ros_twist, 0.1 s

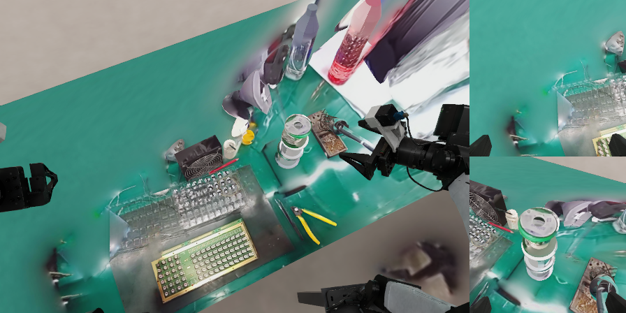R 333 -288 233, 58 65 -50, 76 -65 3, 93. L 271 360 320, 48 1 -88, 3 -100 1, 94. Camera 56 9 817, 41 -4 -91, -11 -99 0

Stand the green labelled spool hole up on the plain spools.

right_twist: {linear: {x: 0.000, y: 0.000, z: 0.000}, angular: {x: 0.00, y: 0.00, z: 0.00}}
right_gripper: {position: 0.094}
left_twist: {linear: {x: 0.000, y: 0.000, z: 0.000}, angular: {x: 0.00, y: 0.00, z: 0.00}}
left_gripper: {position: 0.095}
